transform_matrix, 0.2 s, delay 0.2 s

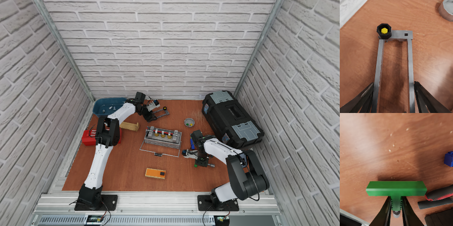R 210 -251 28, 4 -12 -99, 95 -29 7, 19. L 554 58 32, 28 -53 -80, -88 -48 1, 64. Camera -123 -59 886, 64 0 -77, 0 -100 1
right matrix: 0.294 0.955 0.041 0.210 0.950 -0.288 -0.118 -0.251 -0.101 0.074 -0.992 0.028; gripper: 0.019
left matrix: 0.387 -0.879 0.278 0.554 -0.701 -0.476 -0.532 0.058 0.600 0.011 -0.800 0.032; gripper: 0.064

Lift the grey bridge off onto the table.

right matrix: 0.256 0.966 -0.043 0.194 0.952 -0.260 -0.163 -0.258 -0.168 0.001 -0.986 0.020; gripper: 0.000
left matrix: 0.380 -0.875 0.299 0.564 -0.687 -0.484 -0.542 0.061 0.619 0.001 -0.786 0.032; gripper: 0.023
